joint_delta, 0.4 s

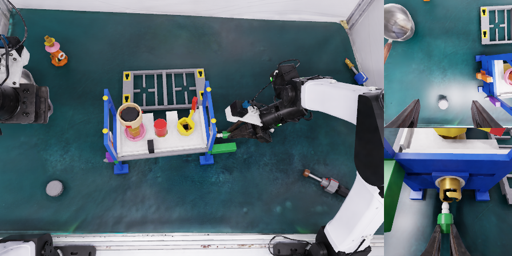R joints 9 112 64 -40 -50 -86, 308 -125 41, -10 76 -64, 99 9 -5, 13. L joints 1 72 74 -69 1 1, 274 310 223, 40 -1 -91, -1 -100 1, 61. Camera -14 21 724, 44 -5 -90, -2 -100 5

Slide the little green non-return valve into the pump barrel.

R508485501519496510494 L500500500500500500499
